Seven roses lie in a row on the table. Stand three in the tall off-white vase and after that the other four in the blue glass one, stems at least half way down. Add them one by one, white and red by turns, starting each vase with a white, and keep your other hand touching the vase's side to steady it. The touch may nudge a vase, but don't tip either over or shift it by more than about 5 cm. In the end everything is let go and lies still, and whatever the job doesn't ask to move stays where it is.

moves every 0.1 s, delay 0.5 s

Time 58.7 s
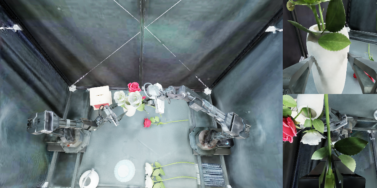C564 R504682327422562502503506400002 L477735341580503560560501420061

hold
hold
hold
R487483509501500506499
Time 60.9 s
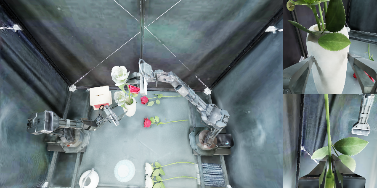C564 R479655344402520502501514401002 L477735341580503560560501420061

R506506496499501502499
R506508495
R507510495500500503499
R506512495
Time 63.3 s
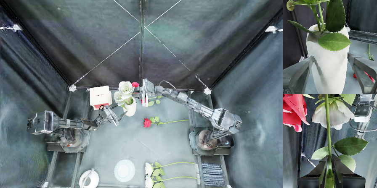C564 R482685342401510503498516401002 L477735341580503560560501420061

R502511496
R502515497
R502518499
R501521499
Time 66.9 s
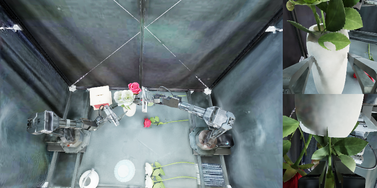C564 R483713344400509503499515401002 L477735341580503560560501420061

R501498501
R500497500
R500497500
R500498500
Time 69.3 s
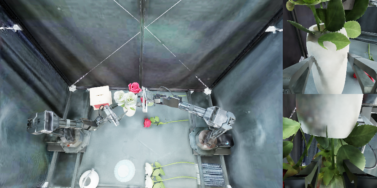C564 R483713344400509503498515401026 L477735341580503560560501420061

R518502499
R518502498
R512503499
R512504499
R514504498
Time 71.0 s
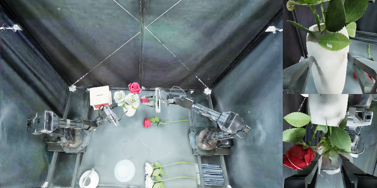C564 R504709342401512502499511401026 L477735341580503560560501420061

R503496493501499493500
R497503500
R496503501
R496503500
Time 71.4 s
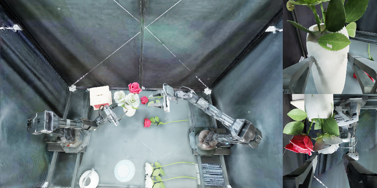C564 R515698337406533503497500400043 L477735341580503560560501420061

R495502500
R496504500
R497503501
R498502501
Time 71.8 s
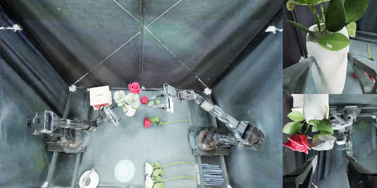C564 R518695334409541502498501400043 L477735341580503560560501420061

R499502500
hold
hold
hold
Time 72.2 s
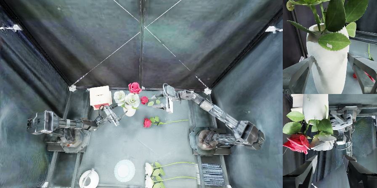C564 R517695334409541502498500400043 L477735341580503560560501420061

L488500492
L476500483
L478502469500505500500
L485505460500511500500
L490506464501511501500
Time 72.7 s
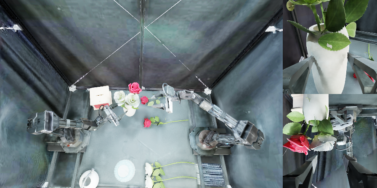C564 R517695334409541502498500400043 L477735341580503560560501420061

L499507463501514501500
L506510460500517501500
L507508465500516500500
L508511463500517501500
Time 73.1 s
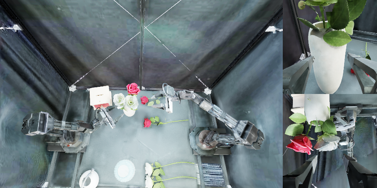C564 R517695334409541502498500400043 L471735332583503556556501417061

L508512461500518501500
L507511464501516502500
L505511463501516502500
L503512459500518501500
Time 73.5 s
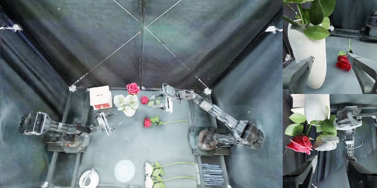C564 R517695334409541502498500400043 L472737320591503541541501409061

L501512464500516501500
L498511463500517501500
L496512460500518502500
L496511465500516502500
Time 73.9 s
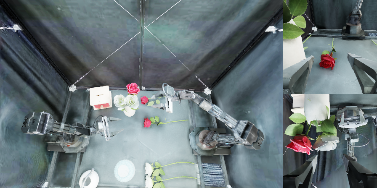C564 R517695334409541502498500400043 L475739309597503524524501403061

L493511464500516501500
L491512461500517501500
L491511465500516501500
L489512464500516502500
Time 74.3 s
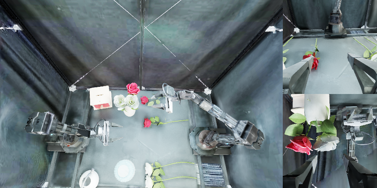C564 R517695334409541502498500400043 L476741297600502507507501400061

L487512461500517502500
L487511464500516502500
L485511465500516502500
L484511466500516502500
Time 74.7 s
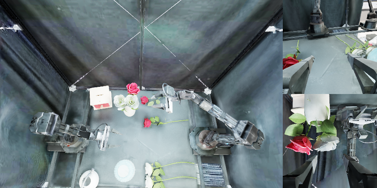C564 R517695334409541502498500400043 L474744285599502487487501401061

L484511466499516502500
L488508478499510502500
L490506481499508501500
L490507482500508501500
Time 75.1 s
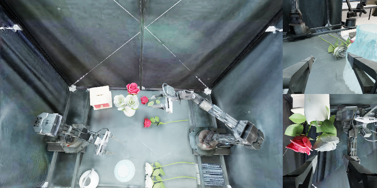C564 R517695334409541502498500400043 L471746272594503467467502406061

L491506482500508501500
L492505485500507501500
L494503487500506501500
L495503489500505500500
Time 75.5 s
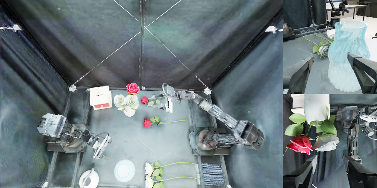C564 R517695334409541502498500400043 L468748263589503454454501411061

L495502489500505500500
L495502489500505500500
L495502490500505500500
L497502492500503500500
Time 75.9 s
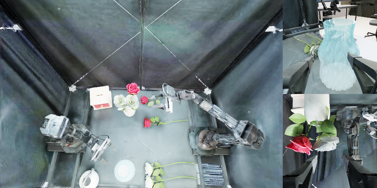C564 R517695334409541502498500400043 L465750258585504448448500415061

L498501495
L498501496
L499501498
L499501499
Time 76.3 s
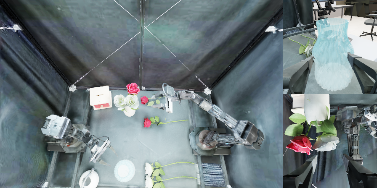C564 R517695334409541502498500400043 L464750255583504444444500417061

L499501498
L499501498
hold
hold
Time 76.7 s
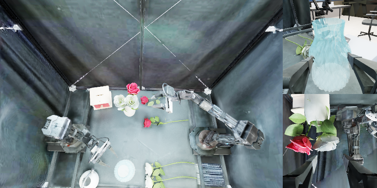C564 R517695334409541502498500400043 L463751254581504442442500418061

hold
hold
hold
hold
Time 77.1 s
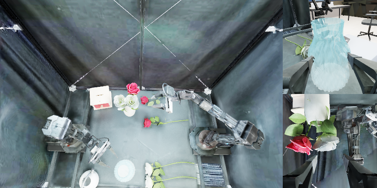C564 R517695334409541502498500400043 L463751253581504442442500419061

hold
L509498494
L515497487
L516497485
L515499488
L510499493
L508499495
L508499495
L508500494
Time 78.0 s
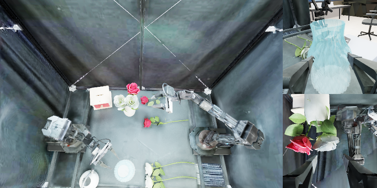C564 R517695334409541502498500400043 L466750251581503442442501419061

L506500496
L505500497
L506499497
L505500497
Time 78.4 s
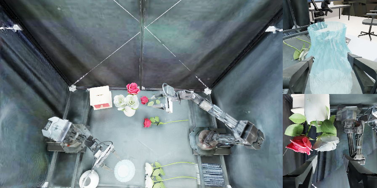C564 R517695334409541502498500400043 L470750248581504442442502419061

L503501497
L502503499
L501505499
L501503500
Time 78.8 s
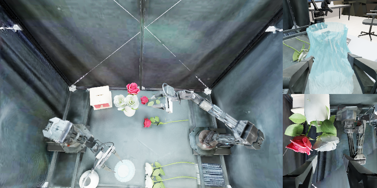C564 R517695334409541502498500400043 L472750247581504442442502419061

L501502500
hold
hold
hold
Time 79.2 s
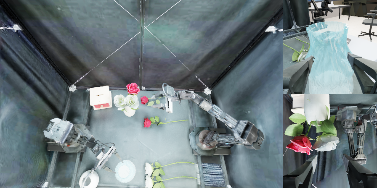C564 R517695334409541502498500400043 L473751246581504442442501419061

hold
hold
hold
R498502498
